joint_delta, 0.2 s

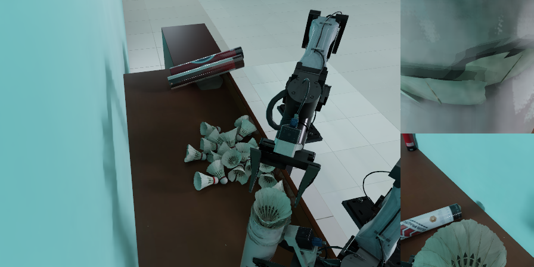R joints 53 107 93 -8 0 0, 345 229 420, 56 74 -38, 80 -60 0, 81. L joints 30 107 24 70 71 12, 347 249 250, 75 -66 -7, -66 -75 2, 66. Camera 552 524 875, -17 -72 -68, -97 23 0

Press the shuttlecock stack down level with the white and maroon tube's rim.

R501578707348501500501 L500500500500500500494
